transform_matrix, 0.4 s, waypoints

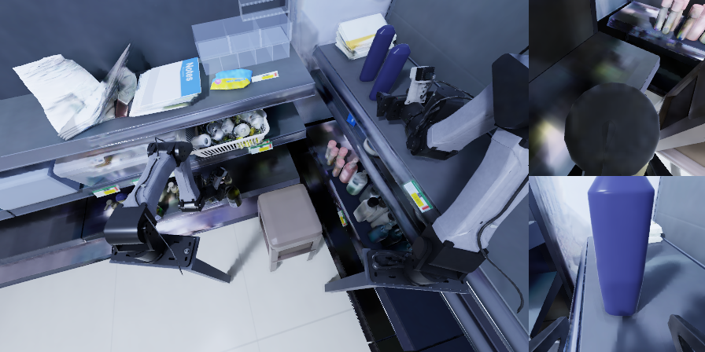R 498 -335 607, 97 17 -16, 17 -99 -1, 91. L 368 250 189, 65 -56 -51, -61 -79 8, 36. Camera -84 -1 1078, 49 8 -87, 8 -100 -5
right matrix: 0.163 0.172 0.972 0.498 0.019 -0.985 0.171 -0.335 0.987 -0.010 -0.163 0.607; gripper: 0.091
left matrix: 0.451 -0.608 0.653 0.368 -0.260 -0.790 -0.556 0.250 0.854 0.081 -0.514 0.189; gripper: 0.036

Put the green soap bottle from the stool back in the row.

right gripper: 0.092
left matrix: 0.332 -0.687 0.646 0.372 -0.294 -0.726 -0.621 0.244 0.896 0.017 -0.443 0.217; gripper: 0.000
